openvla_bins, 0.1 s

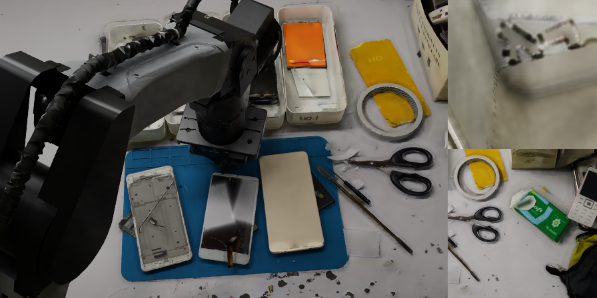R 302 -63 454, 4 -1 100, 100 -1 -4, 93. L 2 9 778, 5 44 90, 97 19 -15, 30. Camera 704, -4 -48 -88

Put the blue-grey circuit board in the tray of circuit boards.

128 128 128 128 128 128 255 128 127 126 128 127 128 34
